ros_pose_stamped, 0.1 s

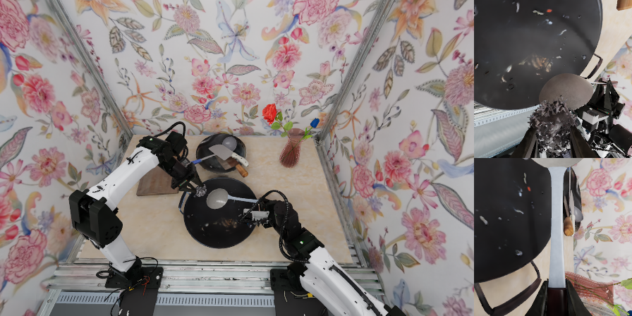R 244 -174 153, 81 38 -45, 49 -3 87, 20. L 269 74 214, -16 -59 -79, 37 -78 51, 32. Camera -124 -72 875, 64 0 -77, 1 -100 1
right_pose: {position: {x: 0.2438, y: -0.1738, z: 0.1534}, orientation: {x: 0.541, y: 0.656, z: 0.474, w: 0.228}}
right_gripper: {position: 0.0200}
left_pose: {position: {x: 0.2687, y: 0.0738, z: 0.2139}, orientation: {x: 0.933, y: 0.156, z: -0.135, w: 0.295}}
left_gripper: {position: 0.0323}

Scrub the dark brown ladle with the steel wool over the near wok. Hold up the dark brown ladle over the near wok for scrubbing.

right_pose: {position: {x: 0.2438, y: -0.1738, z: 0.1532}, orientation: {x: 0.541, y: 0.656, z: 0.473, w: 0.228}}
right_gripper: {position: 0.0000}
left_pose: {position: {x: 0.2773, y: 0.0702, z: 0.2035}, orientation: {x: 0.933, y: 0.156, z: -0.133, w: 0.294}}
left_gripper: {position: 0.0000}
